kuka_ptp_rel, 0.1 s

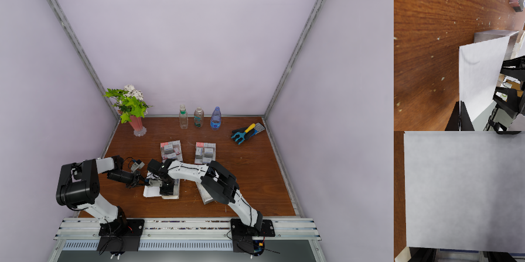R joints 66 127 98 -52 -7 -26, 179 116 34, -5 18 -98, 100 2 -5, 60. L joints 14 96 41 -52 48 21, 205 231 48, -2 -76 -65, 1 -65 76, 1. Camera -120 -47 889, 64 0 -77, 0 -100 0

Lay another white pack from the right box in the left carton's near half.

R: PTP_REL {A1 -0.02, A2 -0.09, A3 -0.08, A4 -0.01, A5 -0.01, A6 -0.03}
R: GRIP(59.0)
L: GRIP(0.0)
